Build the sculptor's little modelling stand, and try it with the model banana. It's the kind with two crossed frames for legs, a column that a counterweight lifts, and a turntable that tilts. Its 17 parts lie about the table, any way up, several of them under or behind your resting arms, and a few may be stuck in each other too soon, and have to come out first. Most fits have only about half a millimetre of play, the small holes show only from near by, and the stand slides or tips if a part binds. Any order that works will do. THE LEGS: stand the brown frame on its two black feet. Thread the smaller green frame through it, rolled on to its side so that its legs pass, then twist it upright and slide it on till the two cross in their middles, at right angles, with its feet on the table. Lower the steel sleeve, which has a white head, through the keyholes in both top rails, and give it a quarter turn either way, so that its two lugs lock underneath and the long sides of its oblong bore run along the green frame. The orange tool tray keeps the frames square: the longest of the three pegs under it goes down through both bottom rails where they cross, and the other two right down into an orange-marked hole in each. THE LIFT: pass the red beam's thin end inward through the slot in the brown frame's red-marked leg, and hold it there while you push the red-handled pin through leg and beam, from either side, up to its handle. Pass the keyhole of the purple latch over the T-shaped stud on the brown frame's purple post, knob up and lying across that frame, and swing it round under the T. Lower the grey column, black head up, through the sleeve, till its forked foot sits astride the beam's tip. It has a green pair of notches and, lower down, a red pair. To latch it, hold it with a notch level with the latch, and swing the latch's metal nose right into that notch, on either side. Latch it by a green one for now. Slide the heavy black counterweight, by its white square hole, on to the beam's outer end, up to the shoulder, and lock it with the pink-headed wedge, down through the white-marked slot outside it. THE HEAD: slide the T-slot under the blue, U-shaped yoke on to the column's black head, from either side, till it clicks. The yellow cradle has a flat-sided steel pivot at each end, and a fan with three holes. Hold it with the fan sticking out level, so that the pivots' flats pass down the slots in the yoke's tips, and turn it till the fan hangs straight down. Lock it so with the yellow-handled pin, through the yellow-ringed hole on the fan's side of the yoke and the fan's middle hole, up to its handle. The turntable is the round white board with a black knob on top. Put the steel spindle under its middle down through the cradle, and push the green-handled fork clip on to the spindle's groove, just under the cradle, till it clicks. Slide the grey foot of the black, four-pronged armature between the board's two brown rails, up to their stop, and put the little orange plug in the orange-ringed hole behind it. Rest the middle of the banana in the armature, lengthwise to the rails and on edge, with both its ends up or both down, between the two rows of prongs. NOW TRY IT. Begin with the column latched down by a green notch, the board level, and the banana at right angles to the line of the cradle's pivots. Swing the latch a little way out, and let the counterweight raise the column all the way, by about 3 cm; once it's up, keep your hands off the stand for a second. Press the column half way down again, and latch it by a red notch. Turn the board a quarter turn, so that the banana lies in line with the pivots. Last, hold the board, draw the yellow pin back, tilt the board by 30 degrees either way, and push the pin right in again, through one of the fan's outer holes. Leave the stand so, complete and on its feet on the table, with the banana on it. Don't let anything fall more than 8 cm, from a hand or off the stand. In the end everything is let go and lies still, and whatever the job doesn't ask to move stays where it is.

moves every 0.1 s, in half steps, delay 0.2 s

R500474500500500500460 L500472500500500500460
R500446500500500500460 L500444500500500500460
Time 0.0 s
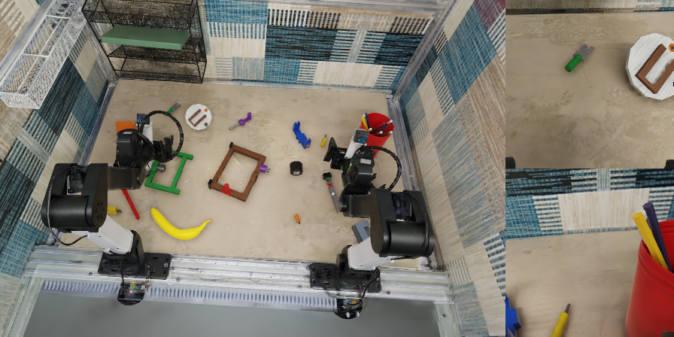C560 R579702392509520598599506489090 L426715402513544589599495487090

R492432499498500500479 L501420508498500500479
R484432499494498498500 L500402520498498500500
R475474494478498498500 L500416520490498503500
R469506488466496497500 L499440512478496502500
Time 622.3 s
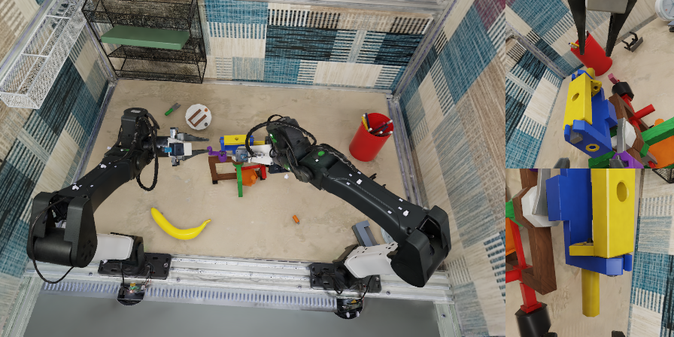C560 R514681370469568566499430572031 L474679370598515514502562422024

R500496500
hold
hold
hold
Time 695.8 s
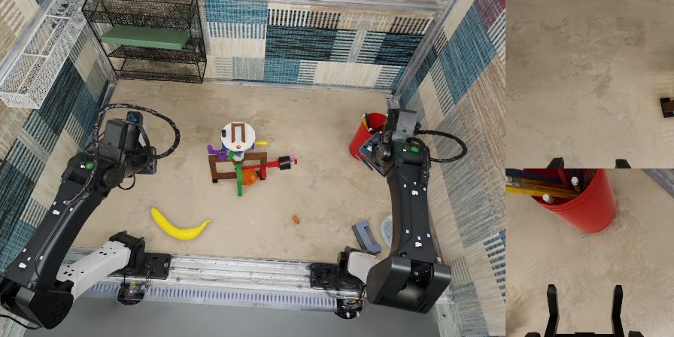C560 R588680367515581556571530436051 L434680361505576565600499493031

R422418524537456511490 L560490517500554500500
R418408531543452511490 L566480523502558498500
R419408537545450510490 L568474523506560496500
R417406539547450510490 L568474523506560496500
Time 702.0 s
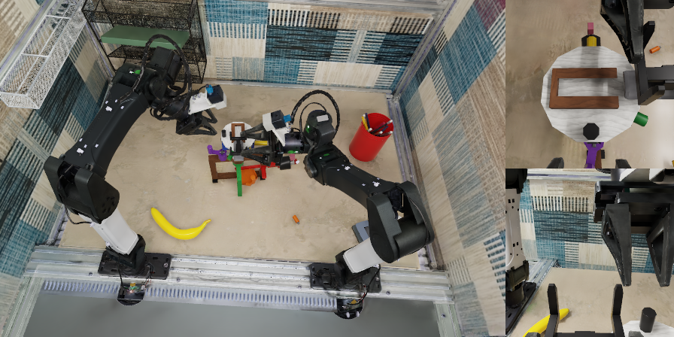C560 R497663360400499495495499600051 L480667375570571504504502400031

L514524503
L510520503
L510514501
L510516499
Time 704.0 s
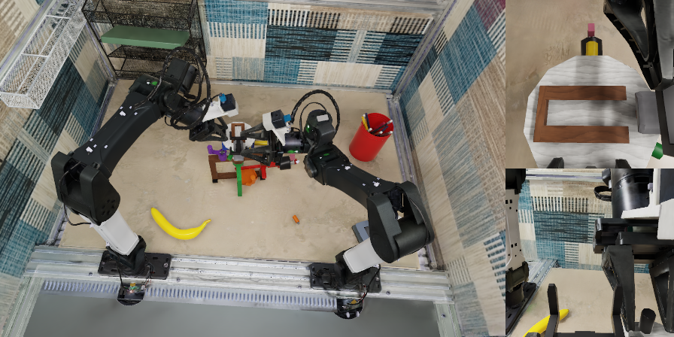C560 R497663360400499495495499600051 L486674376570571505505501400031

hold
hold
L500500500500502500469
L500500500500502500469
L500500498500502500489
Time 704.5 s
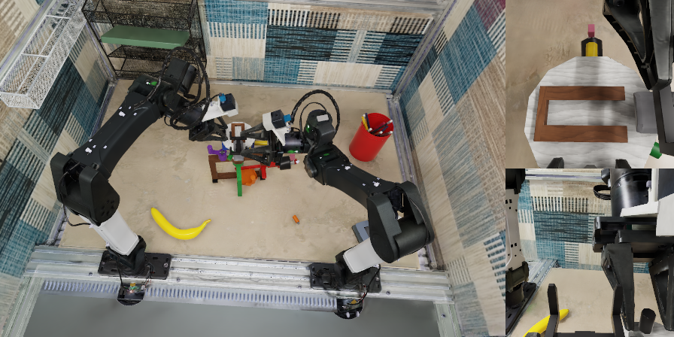C560 R497663360400499495495499600051 L486674376570571505505501400021

L502500498500502500489
L502500498500502500489
hold
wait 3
R500506502
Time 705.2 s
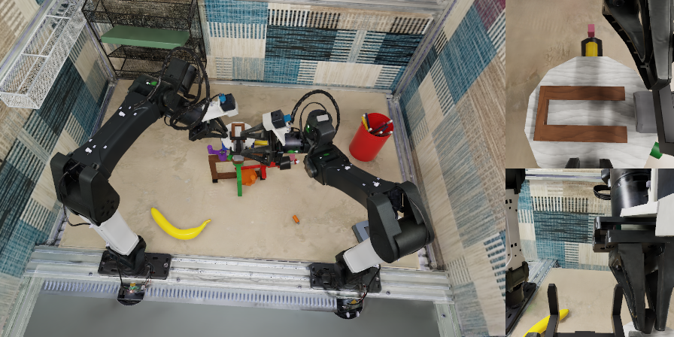C560 R497663360400499495495499600051 L486674376570571505505502400012

R500512502
R500512502
R500514502
R500516502502502502490
R500516500
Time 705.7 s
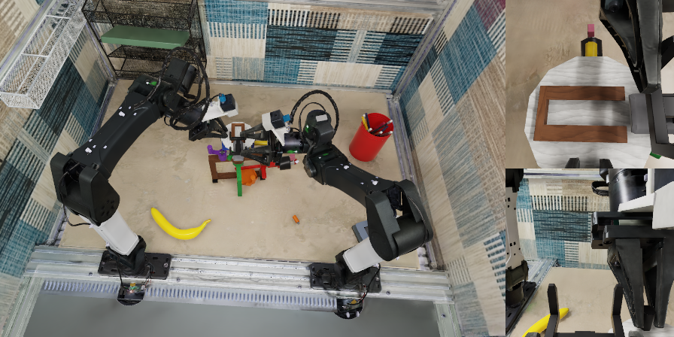C560 R497664360400499495495500600051 L486674376570571505505502400012

R502516498
R502514496
R502512496
R502514496
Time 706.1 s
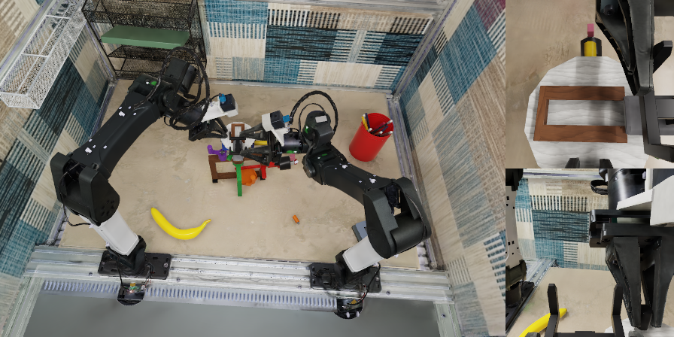C560 R496665361400498495495498600051 L486674375570571504505502400012

R502514498
R502512498
R502510500
R500508500
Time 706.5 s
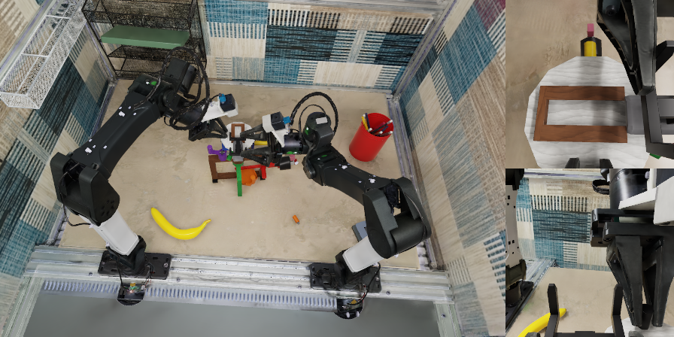C560 R497665361400498495495497600051 L486674375570571504505502400012

R500506500
hold
hold
hold
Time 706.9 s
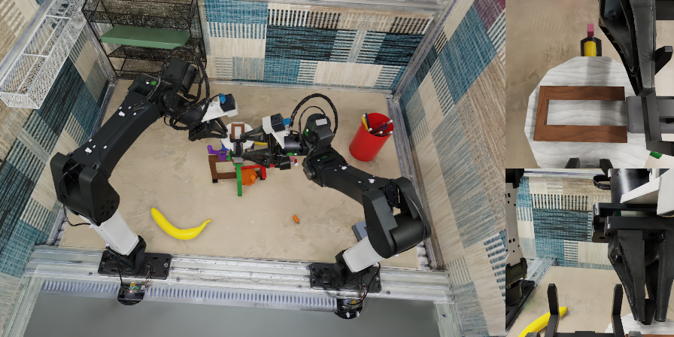C560 R497666360400498495495498600051 L486674375570571504505502400012

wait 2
R500500502
hold
R500500506
R499500508
R499500512
R499498518
R500498520
R502498522
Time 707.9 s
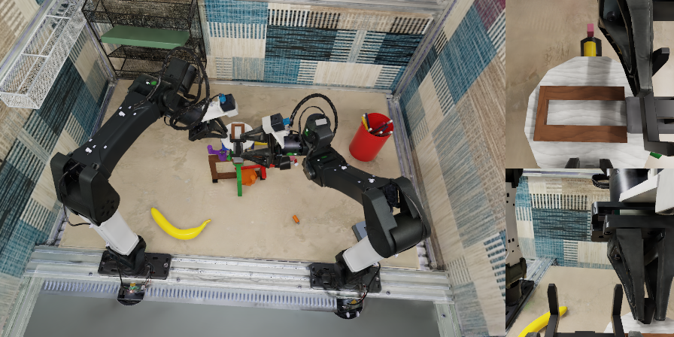C560 R497666361400498496496499600051 L486674375570571504505502400012

R501498518
R501498518
R501498516
R501498514
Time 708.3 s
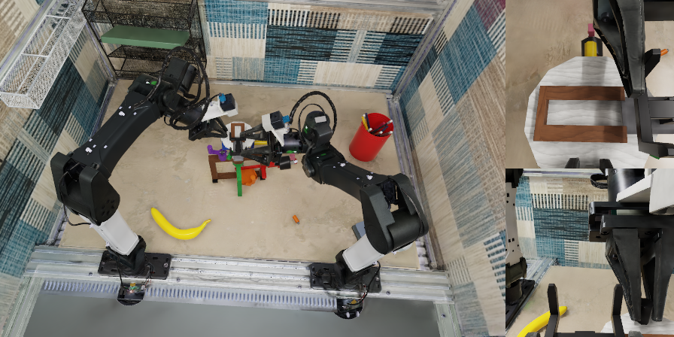C560 R497666362400498494494499600051 L486674376570571505505502400012

R501498514
R501498514
R499498514
R499498510
hold
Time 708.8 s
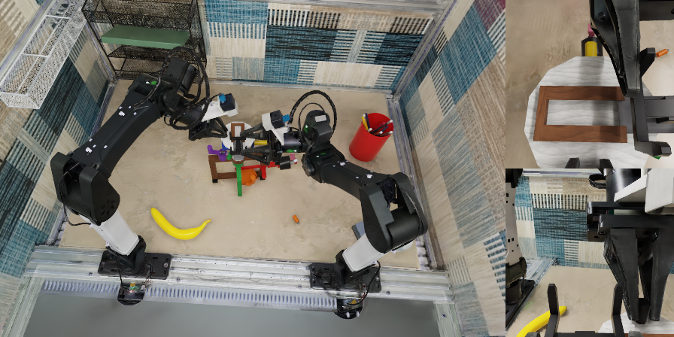C560 R497666363400498494494499600051 L486674376570571505505502400012

hold
hold
hold
hold
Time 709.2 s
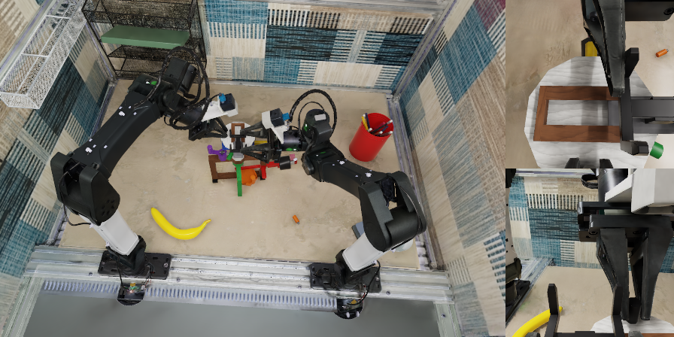C560 R497666364400498496496499600051 L486674376570571505505502400012

R501500510
R500498522
R499498532
R499498532
R500498524
R499500518
R499500514
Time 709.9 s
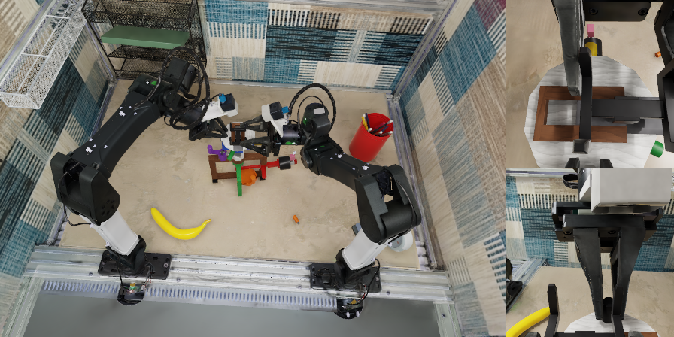C560 R496666370400498498498499600051 L486674376570571505505502400012

R501500508
R501500508
R501498508
R499498512
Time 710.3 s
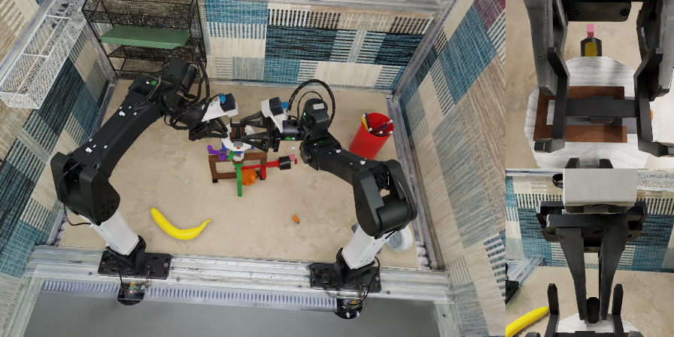C560 R496666373400498497497499600051 L486674376570571504505501400012

R499498512502496502490
R500500506
R500500504
hold
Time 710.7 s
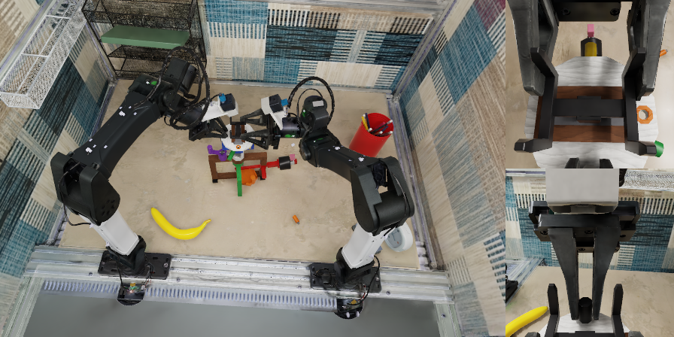C560 R496666375400498496496499600051 L486674376570571504505501400012

hold
hold
hold
hold
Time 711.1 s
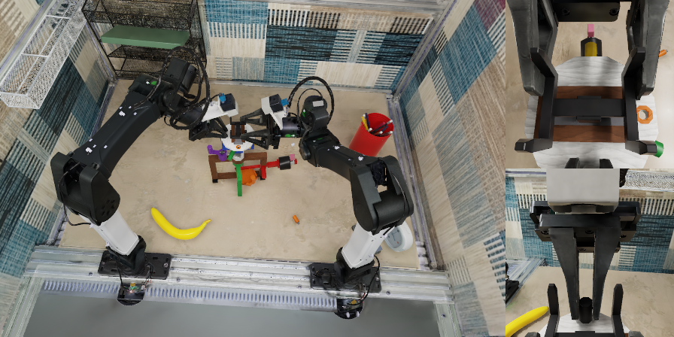C560 R496666375400498495495499600051 L486674376570571505505501400012

hold
hold
hold
hold
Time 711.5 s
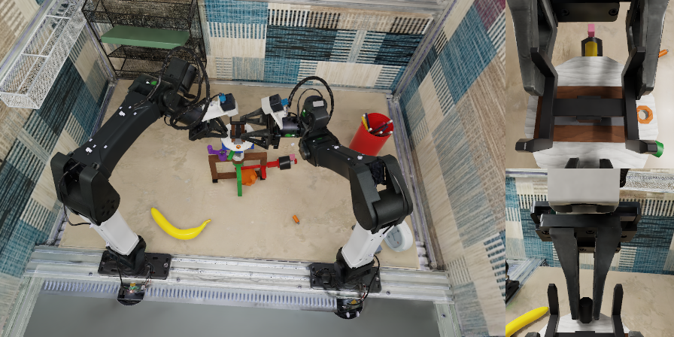C560 R496666375400498495495499600051 L486674376570571505505502400012

R500500502500502500521
R500500500500502500521
R500500500500502500519
R500496494
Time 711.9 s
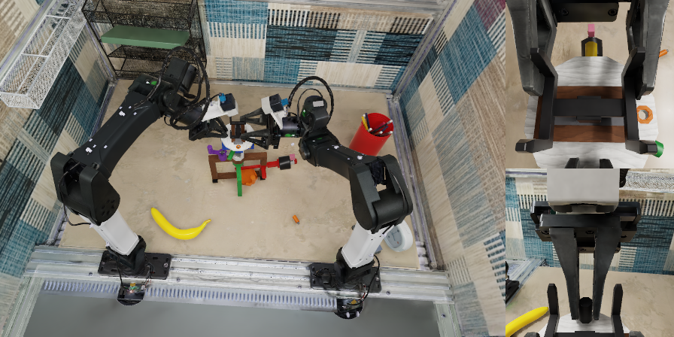C560 R496666375400498496496499600061 L486674376570571505505501400012

R501496492
R501496492
R525496492
R550498492
R565482487494500498500
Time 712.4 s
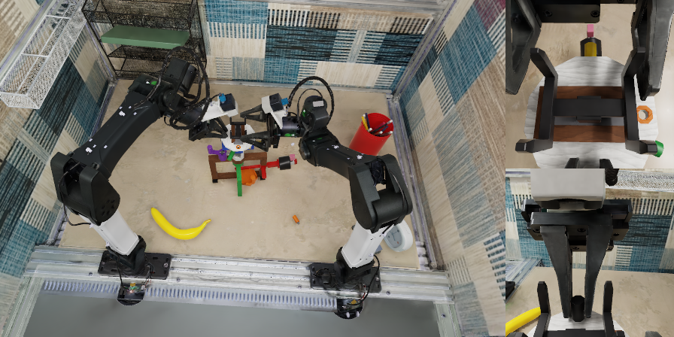C560 R497667376400498497497499600071 L486674376570571504505501400012

R568464474488504497500
R548444468478510496500
R525440464467514495500
R508462471457520491462
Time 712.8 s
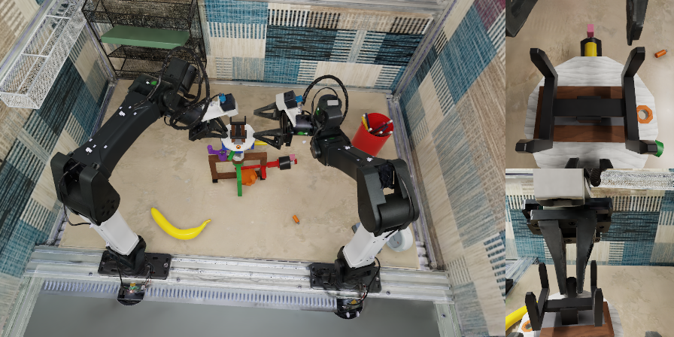C560 R506664378400498502502501600071 L486674376570571504505501400012

R501482486449524488462
R497500492447528484481
R497508492446530480500
R503520484448530478500
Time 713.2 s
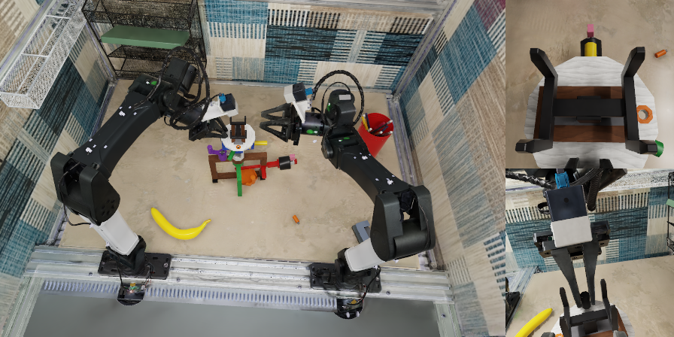C560 R509656374401503512513516598034 L486674376570571504505501400012

R506528479452530474500
R510542473454528472500
R512550471455526469500
R515558465459524467500
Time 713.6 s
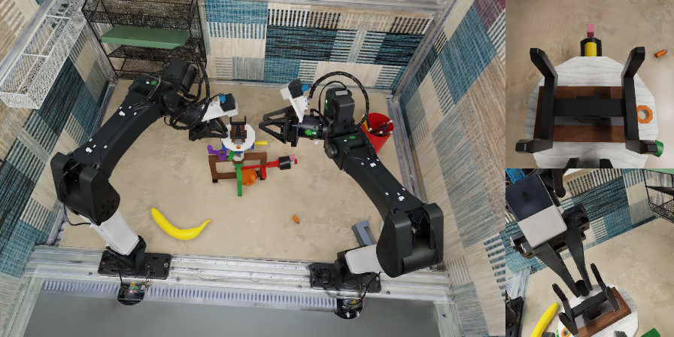C560 R510658373405518525530536588034 L486674376570571504505501400012

R519560460461522465500
R523564456463520463500
R524564452465518461500
R528568448467516459500
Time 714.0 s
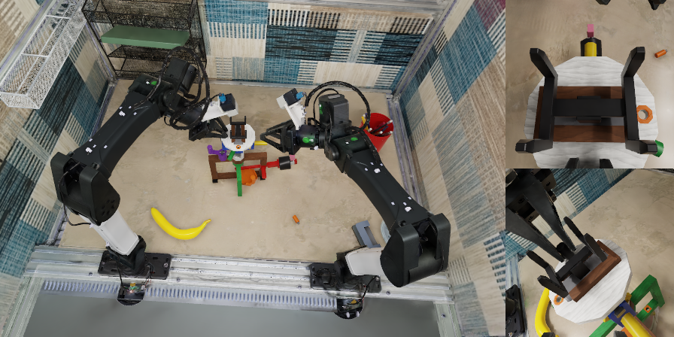C560 R512667370413539531548548574034 L486674376570571504505501400012

R532570445468514456500
R538572443470512456500
R540572443472510456500
R529548456481506467500
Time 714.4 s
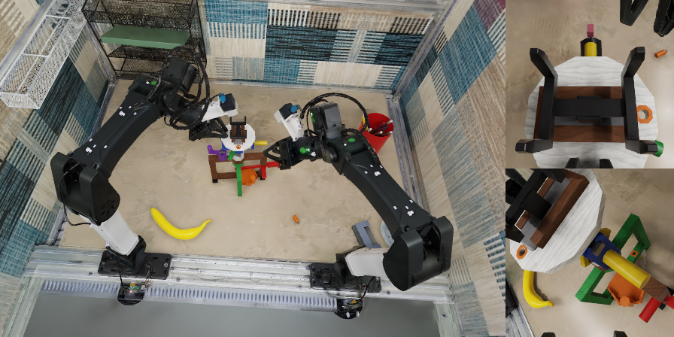C560 R515677365425559529562549561034 L486674376570571504505501400012

R530548453483504467500
R534556451481504465500
R527548456484502471500
R532558451481502467500
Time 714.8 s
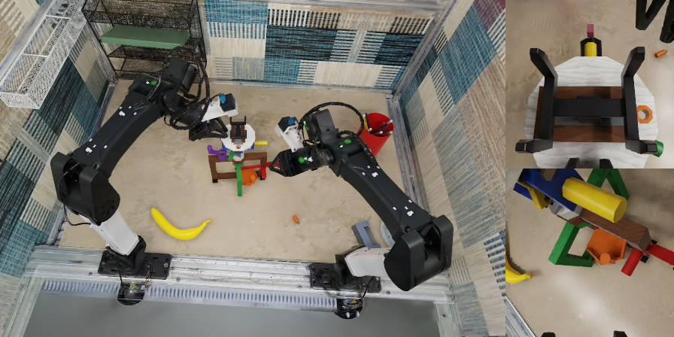C560 R520688358441577524575542551034 L486674376570571504505501400012

R538570447477502464500
R532562451479500468500
R536568451477500464500
R540574449477500460500
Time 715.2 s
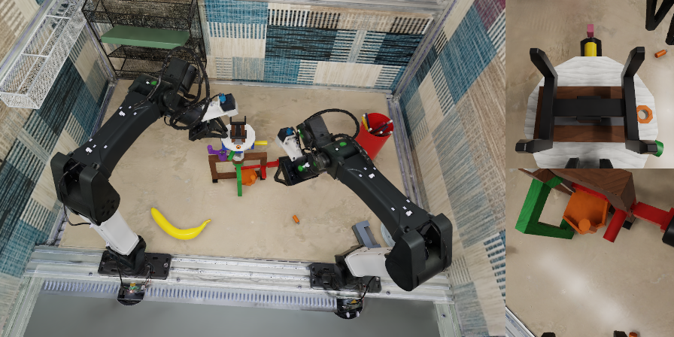C560 R524695353454587519581533548034 L486674376570571504505501400012

R534564453479500466500
R538566451481500465500
R539560455483500465500
R538560453483500465500
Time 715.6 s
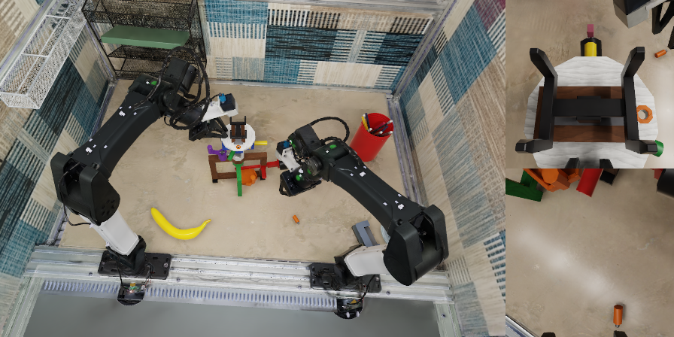C560 R529704348470595511586522546034 L486674376570571504505501400012

R529546464486500475500
R528538468488500479500
R526532470488500481500
R524534468488500481500
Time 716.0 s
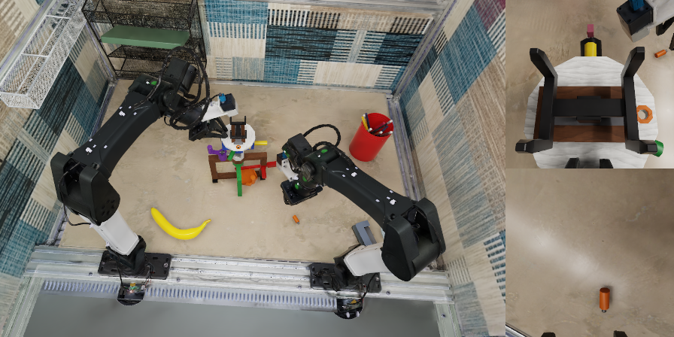C560 R533711344483598506588512546034 L486674376570571504505501400012

R521534466488498481500
R520530468489498483500
R518526470489500485500
R520526472489500485500
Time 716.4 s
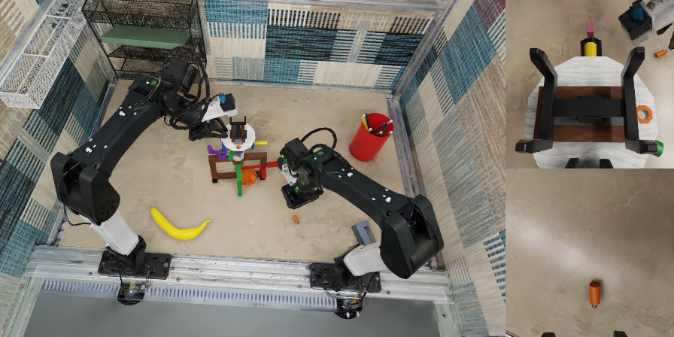C560 R536715342490599504589507546034 L486674376570571504505501400012

R520524470491500485500
R518524470491500487500
R514518473491500491500
R510514477491500493500
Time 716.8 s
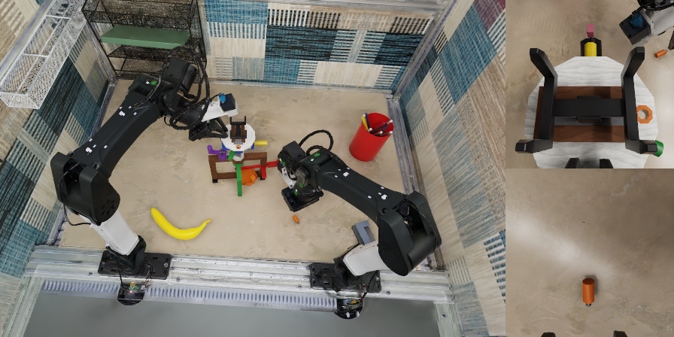C560 R537717341495600502589503546034 L486674376570571504505501400012

R508512479492500495500
R508510479492500495500
R508510479494500494500
R506510479494500494500
R507508483494500494500
R505504490
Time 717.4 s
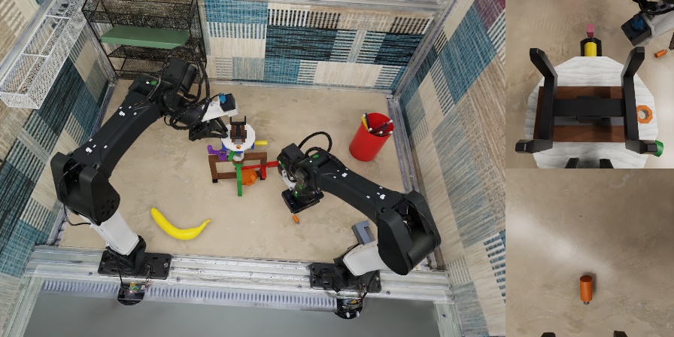C560 R538719340498600501589502546034 L486674376570571504505501400012

R504502494
R502500496
hold
hold
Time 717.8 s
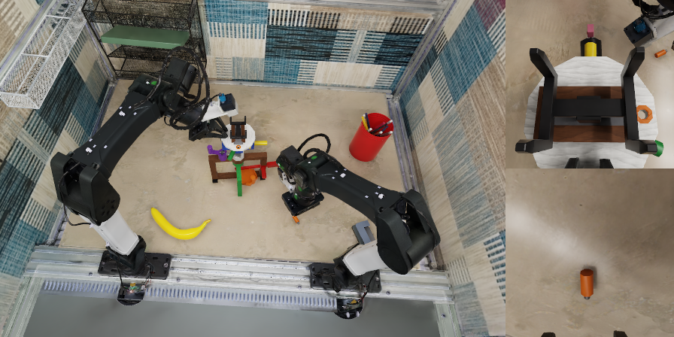C560 R538719338499600499589501546034 L486674376570571504505501400012

hold
hold
R500526500
R500546500
R498550502
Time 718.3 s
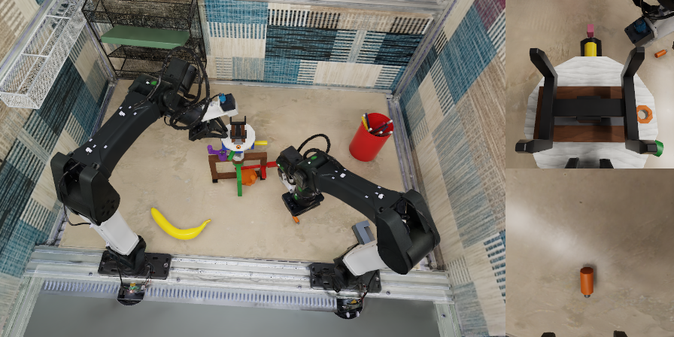C560 R539720338500600498589501546034 L486674376570571504505501400012

R493544509502498502500
R487536517504498506500
R489534515504498506500
R491530513504498504500
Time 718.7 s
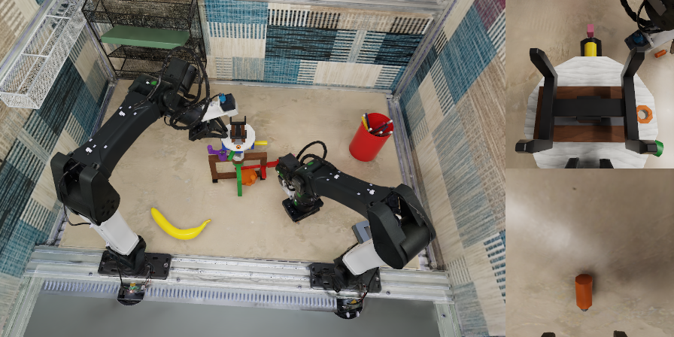C560 R540727336502600495589500546034 L486674376570571504505501400012

R491522513504498506500
R491518513504498506500
R493518511504498504500
R495518508
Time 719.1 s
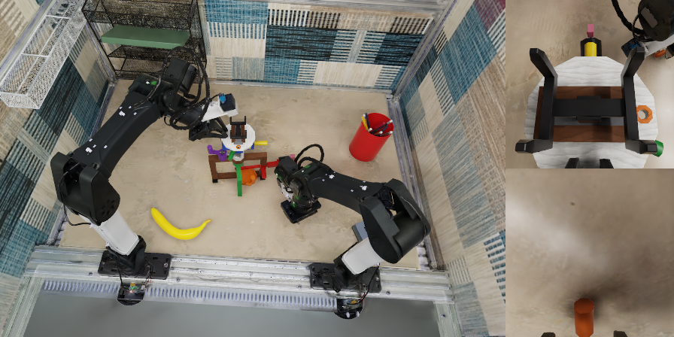C560 R539732337502600496589500546034 L486674376570571504505501400012

R494520506
R494516506
R495510508
R495504508
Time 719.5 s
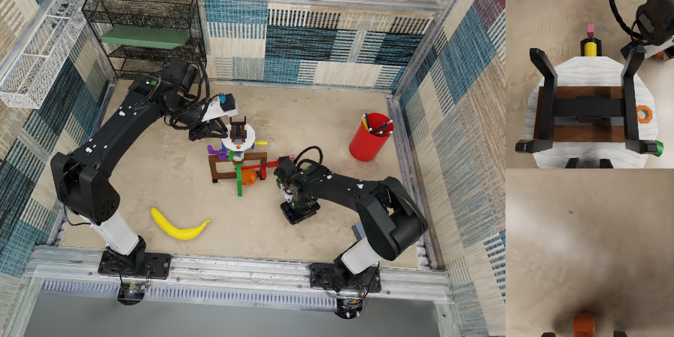C560 R539735337502600496589500546034 L486674376570571504505501400012

R495502508
R496502506
R496502506
R498502504
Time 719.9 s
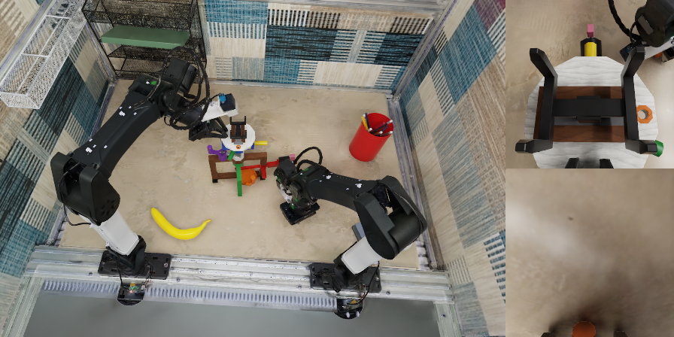C560 R539735337501600497589500546034 L486674376570571504505501400012

hold
hold
R500500500500500502466
R500500500500500502466
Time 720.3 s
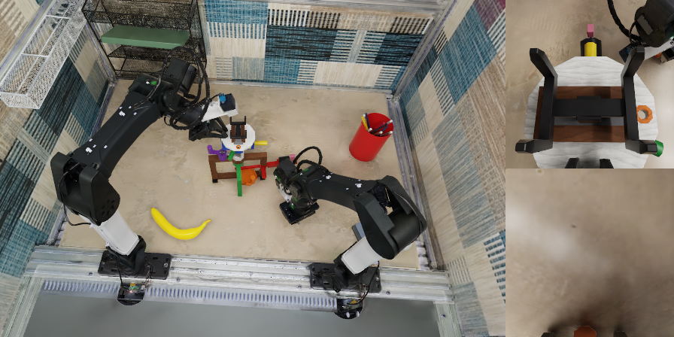C560 R539736338501600497588501547034 L486674376570571504505501400012

R500500500500500500487
R500500498500500500490
R500500498500500500490
R500500500500502500490
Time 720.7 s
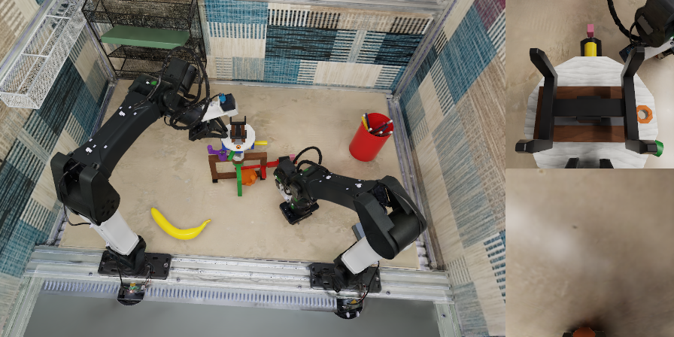C560 R539736338501600498588501547011 L486674376570571504505501400012

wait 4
R500474498
R500448498
R495416510512496501490
R488390529528492504490
R485382535542488503490
R489386535548486500490
R491394537550488498490
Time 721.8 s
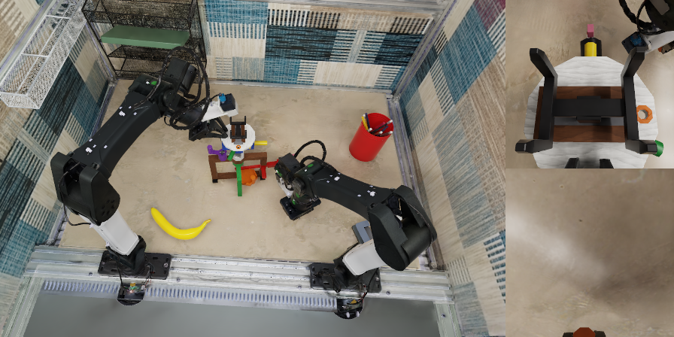C560 R537725340498600505587499549011 L486674376570571504505501400012

R491398543552490500490
R486398549556490502490
R480396552558490503490
R470392557561492505490
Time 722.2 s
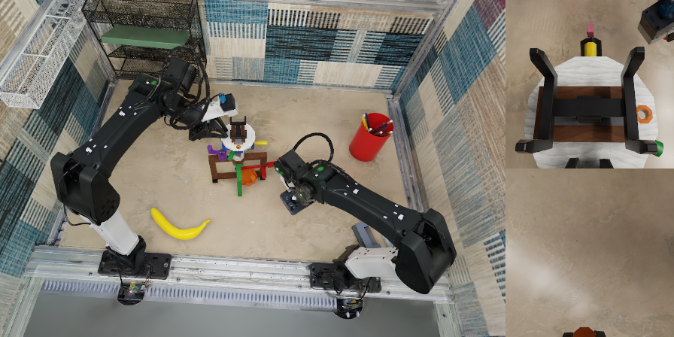C560 R536712343496597525584490553011 L486674376570571504505501400012

R463388561563494507490
R457386562565496511490
R455382562567498515490
R449380560568500517490
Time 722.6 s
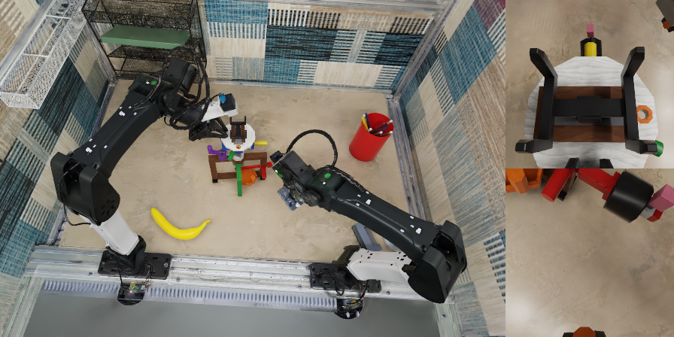C560 R532699348493587550581475554011 L486674376570571504505501400012

R445374561570504520490
R438372557568506525490
R434370555569510529490
R432372548567512533490
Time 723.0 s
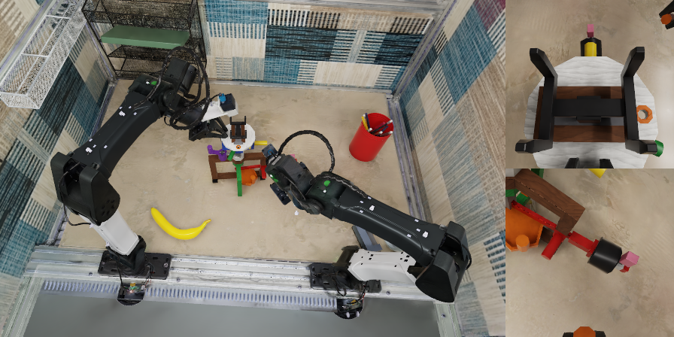C560 R525689354488570570580465549011 L486674376570571504505501400012

R427378544565516535490
R431388536561518537490
R434398529557522540490
R443414521549522540490
